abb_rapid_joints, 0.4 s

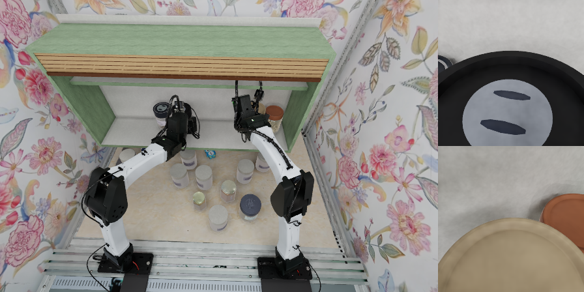R joints 23 114 119 -41 40 29, 532 -196 318, 82 -35 -46, -42 -91 -5, 86. L joints -28 108 89 1 -31 -10, 538 123 282, 96 8 -26, 9 -100 0, 81. Camera -116 -58 891, 63 2 -78, 3 -100 0
T_ROB_R: MoveAbsJ [22.9,114.2,118.8,-40.9,40.1,29.0], vmax, fine, tool0;
T_ROB_R: g_MoveTo 86.2;
T_ROB_L: MoveAbsJ [-27.6,107.7,89.1,1.0,-31.0,-9.7], vmax, fine, tool0;
T_ROB_L: g_MoveTo 80.5;

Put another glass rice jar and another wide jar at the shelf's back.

T_ROB_R: MoveAbsJ [22.8,124.8,130.4,-47.8,42.1,30.4], vmax, fine, tool0;
T_ROB_R: g_MoveTo 45.6;
T_ROB_L: MoveAbsJ [-26.2,112.9,93.1,2.1,-28.2,-8.4], vmax, fine, tool0;
T_ROB_L: g_MoveTo 39.2;
